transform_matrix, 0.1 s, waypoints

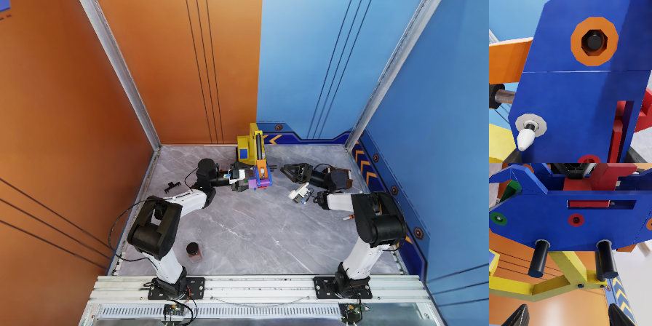R 366 -106 258, 26 95 17, -49 -2 87, 64. L 337 17 252, 9 -100 2, -86 -9 -51, 71. Camera -128 55 874, 65 0 -76, 0 -100 0
right matrix: -0.831 -0.493 0.256 0.366 0.306 -0.021 0.952 -0.106 -0.464 0.870 0.169 0.258; gripper: 0.064
left matrix: -0.505 -0.858 0.087 0.337 -0.025 -0.086 -0.996 0.017 0.863 -0.506 0.022 0.252; gripper: 0.071

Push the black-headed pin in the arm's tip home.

right matrix: -0.832 -0.502 0.237 0.362 0.291 -0.031 0.956 -0.080 -0.473 0.864 0.172 0.259
left matrix: -0.511 -0.856 0.078 0.336 -0.024 -0.077 -0.997 0.017 0.859 -0.511 0.019 0.252; gripper: 0.029
